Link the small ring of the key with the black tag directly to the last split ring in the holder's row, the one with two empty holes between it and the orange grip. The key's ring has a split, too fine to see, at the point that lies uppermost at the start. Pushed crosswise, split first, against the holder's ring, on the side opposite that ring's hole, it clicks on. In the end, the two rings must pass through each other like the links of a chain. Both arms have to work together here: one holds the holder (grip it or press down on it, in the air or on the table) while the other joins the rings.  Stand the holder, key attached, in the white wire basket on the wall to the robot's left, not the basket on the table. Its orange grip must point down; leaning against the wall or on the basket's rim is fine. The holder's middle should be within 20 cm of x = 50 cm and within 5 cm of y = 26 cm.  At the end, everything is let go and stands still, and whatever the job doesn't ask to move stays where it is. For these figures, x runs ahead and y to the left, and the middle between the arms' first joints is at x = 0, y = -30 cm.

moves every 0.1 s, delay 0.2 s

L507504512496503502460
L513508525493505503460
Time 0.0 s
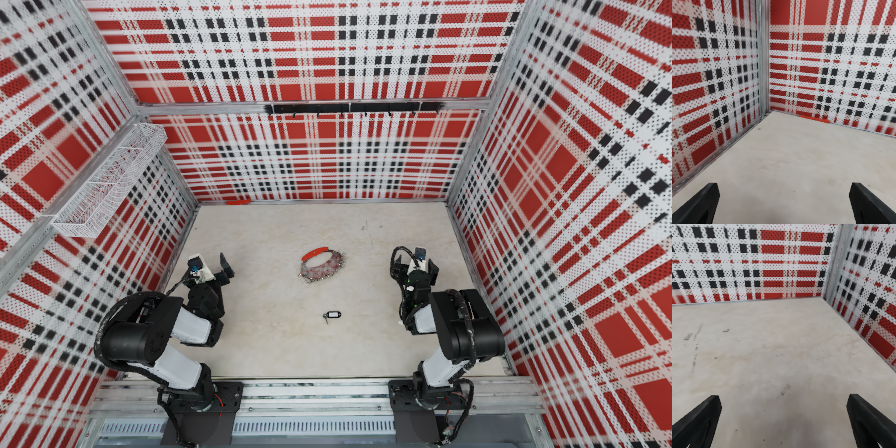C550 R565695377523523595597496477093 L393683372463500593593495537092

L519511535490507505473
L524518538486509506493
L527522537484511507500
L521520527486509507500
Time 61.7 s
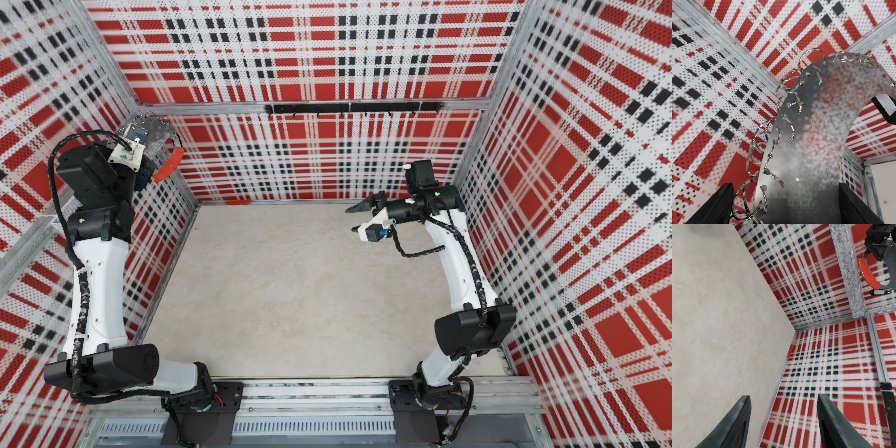C550 R507627363409539513472417547049 L373588389460502592562575525071

L459489507494479519490
L469492504495484514490
L474494502495486512490
L477495500495487510490
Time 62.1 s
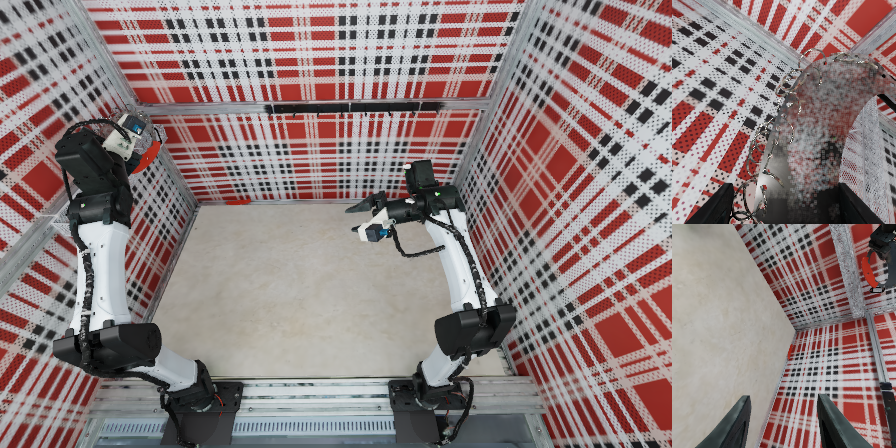C550 R507627363409539513472417547049 L362584393444496583540586531071

L477494501496488509490
L479498502496489507490
L483501502497491505490
L485502502497492504490
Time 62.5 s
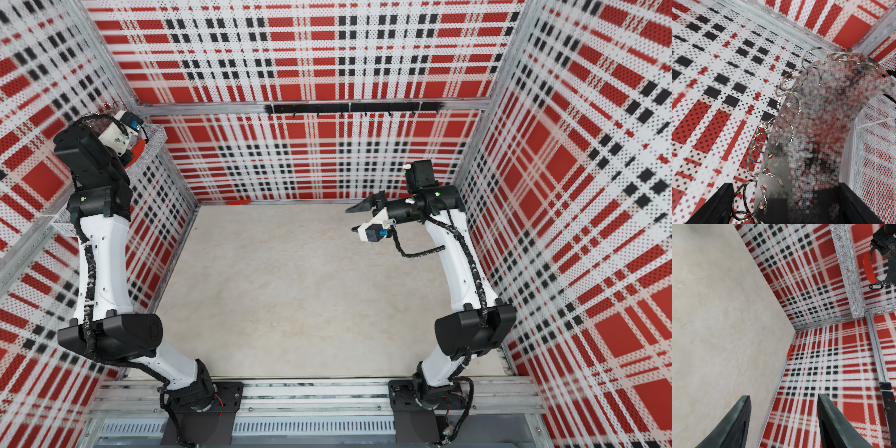C550 R507627363409539513471417547049 L357581393437493577528591531071

L486502502497493504490
L485500502497493504490
L485501502497492504490
L487502502497493503490
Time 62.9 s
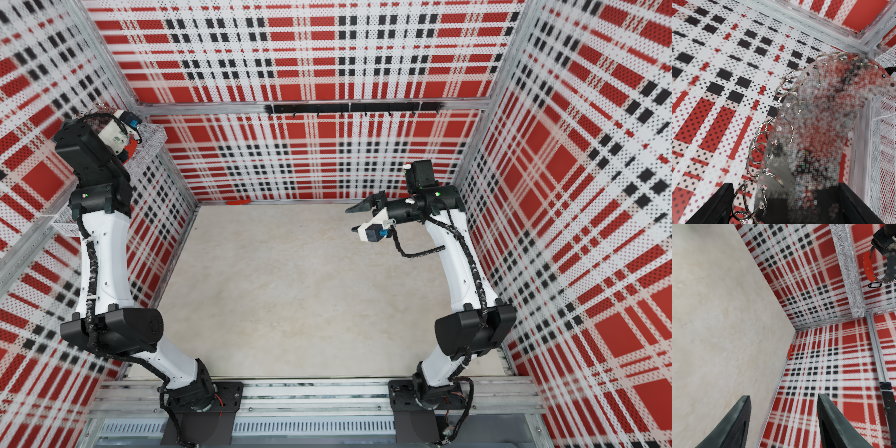C550 R507627363409539514471417547049 L354581394433492573521593530071

L490504502498495501490
L492504501499497500490
L494504501
L494504501
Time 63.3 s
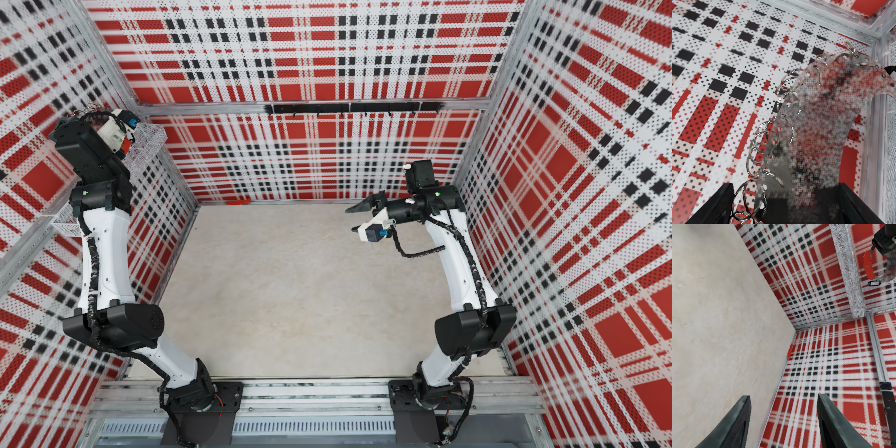C550 R507627363409539514471417547049 L352580394430491571517594529071

L495505502
L495505502
L495505502
L497505502
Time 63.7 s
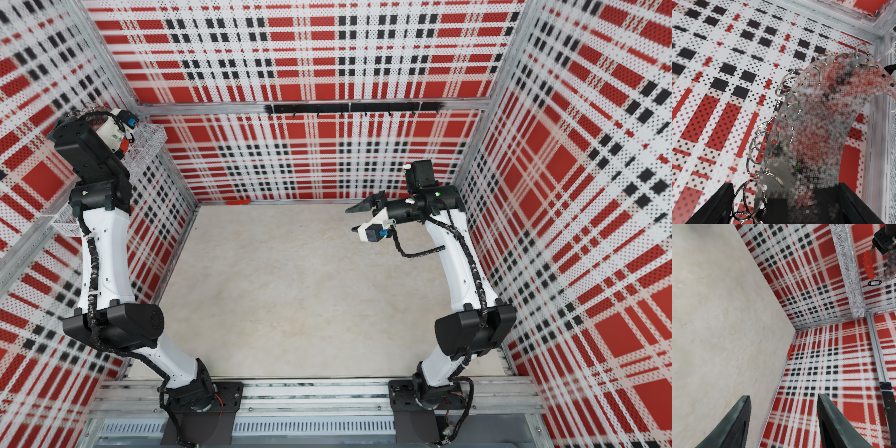C550 R507627363409539514471417547049 L351580393429490570516594530071

L498504502
L500502501
hold
L500502501
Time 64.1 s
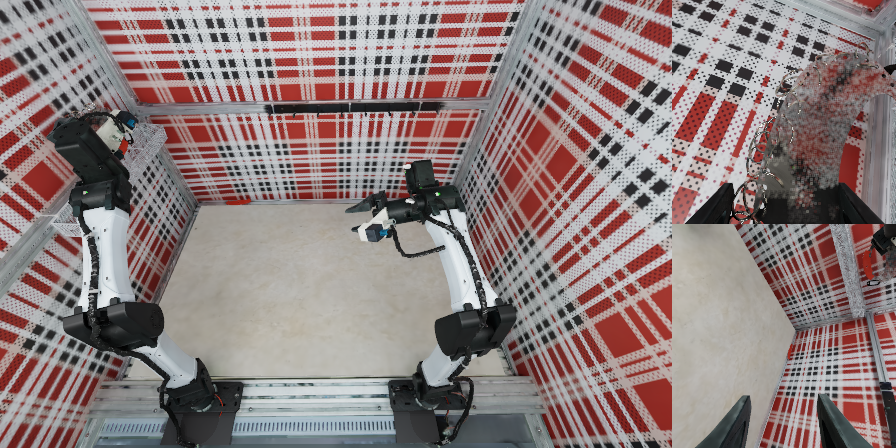C550 R507627363409539514471417547049 L350581394429491569516594529071

hold
hold
hold
hold
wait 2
